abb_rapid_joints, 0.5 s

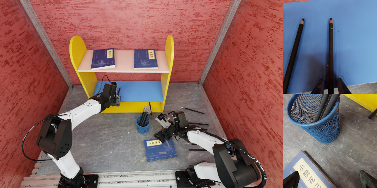R joints 16 75 28 -8 -30 -19, 254 -146 69, 34 61 -71, 74 -64 -19, 93. L joints -25 101 74 -19 -11 -11, 450 134 157, 69 -11 -72, -16 -99 0, 23. Camera -125 -22 855, 66 -2 -75, -3 -100 0
T_ROB_R: MoveAbsJ [16.1,74.6,28.0,-8.3,-30.2,-19.1], vmax, fine, tool0;
T_ROB_R: g_MoveTo 92.6;
T_ROB_L: MoveAbsJ [-24.8,100.9,73.7,-19.3,-11.1,-11.3], vmax, fine, tool0;
T_ROB_L: g_MoveTo 23.0;

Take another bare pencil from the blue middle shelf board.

T_ROB_R: MoveAbsJ [24.3,73.1,39.0,-37.6,-10.0,-3.0], vmax, fine, tool0;
T_ROB_R: g_MoveTo 93.2;
T_ROB_L: MoveAbsJ [-24.6,101.0,73.1,-19.7,-10.5,-10.7], vmax, fine, tool0;
T_ROB_L: g_MoveTo 22.4;
